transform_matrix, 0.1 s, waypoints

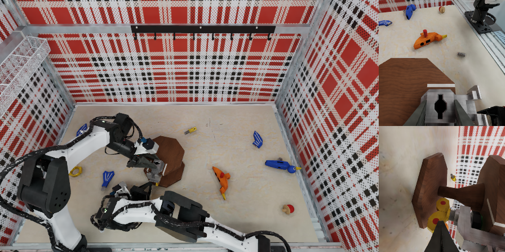R 250 89 54, 89 -32 -32, 31 -10 95, 0. L 291 58 155, -21 -81 -54, -97 24 2, 30. Camera -124 -61 876, 64 -1 -77, -1 -100 1
right matrix: 0.337 0.306 0.890 0.250 0.941 -0.104 -0.321 0.089 -0.005 0.946 -0.323 0.054; gripper: 0.000
left matrix: -0.117 -0.971 -0.209 0.291 -0.532 0.239 -0.813 0.058 0.839 0.016 -0.544 0.155; gripper: 0.030

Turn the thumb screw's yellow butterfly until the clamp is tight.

right matrix: 0.328 0.310 0.892 0.261 0.945 -0.098 -0.313 0.085 -0.010 0.946 -0.324 0.048
left matrix: -0.118 -0.972 -0.205 0.292 -0.536 0.236 -0.811 0.058 0.836 0.014 -0.548 0.154; gripper: 0.000
